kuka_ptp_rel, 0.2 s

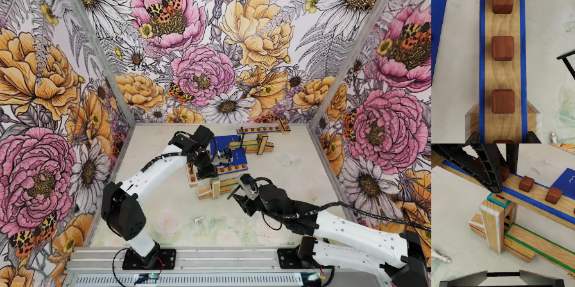R joints 60 54 38 -15 13 7, 192 -43 195, 61 62 -50, 71 -70 1, 47. L joints -34 95 89 -63 18 38, 282 51 192, 10 -45 -89, -97 -25 1, 31. Camera -124 54 866, 64 -1 -77, -1 -100 1

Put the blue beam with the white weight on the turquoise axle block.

R: PTP_REL {A1 -0.24, A2 -0.06, A3 -0.08, A4 0.04, A5 -0.21, A6 -0.12}
R: GRIP(1.5)
L: PTP_REL {A1 -0.04, A2 0.48, A3 0.02, A4 -0.06, A5 -0.05, A6 0.12}
L: GRIP(0.0)
